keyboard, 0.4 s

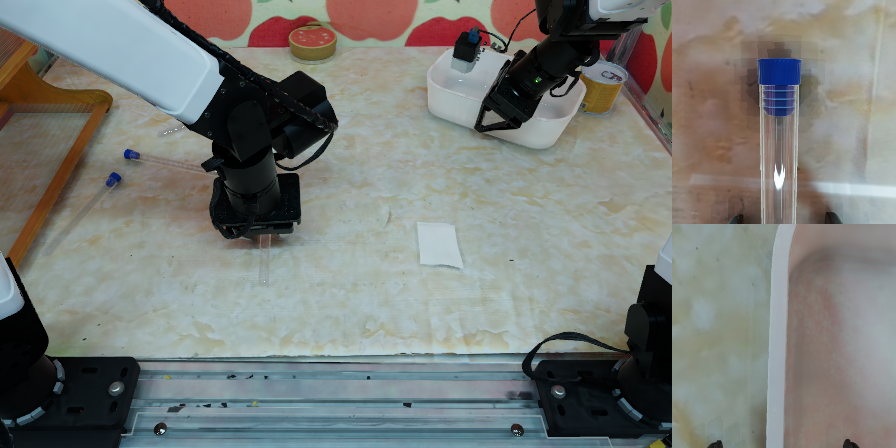R 246 439 644, -30 87 40, 51 -21 84, 54. L -91 469 419, 0 96 27, 100 -1 7, 37. Camera 483, 0 74 68, 100 0 0

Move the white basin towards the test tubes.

R> r2 x54 L> d3 r3 w1 l1 x37
